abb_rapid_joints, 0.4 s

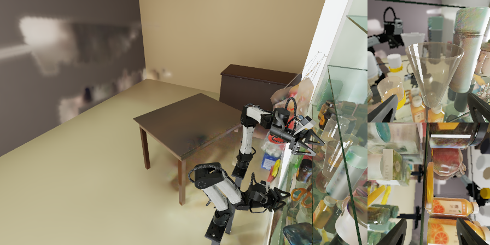R joints 26 60 6 50 -10 -90, 273 -61 280, 80 59 -7, 6 4 100, 63. L joints -56 81 97 -17 -36 -2, 307 -53 616, 94 -34 -1, -34 -94 2, 92. Camera 129 -884 1160, -39 74 -54, 89 46 0
T_ROB_R: MoveAbsJ [26.4,60.0,5.8,50.2,-10.2,-90.4], vmax, fine, tool0;
T_ROB_R: g_MoveTo 63.1;
T_ROB_L: MoveAbsJ [-56.3,80.8,96.8,-16.9,-36.2,-1.5], vmax, fine, tool0;
T_ROB_L: g_MoveTo 91.9;

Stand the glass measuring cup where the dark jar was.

T_ROB_R: MoveAbsJ [27.3,61.7,5.8,52.4,-12.3,-90.2], vmax, fine, tool0;
T_ROB_R: g_MoveTo 62.1;
T_ROB_L: MoveAbsJ [-55.5,82.2,98.3,-20.4,-33.5,-2.0], vmax, fine, tool0;
T_ROB_L: g_MoveTo 92.2;
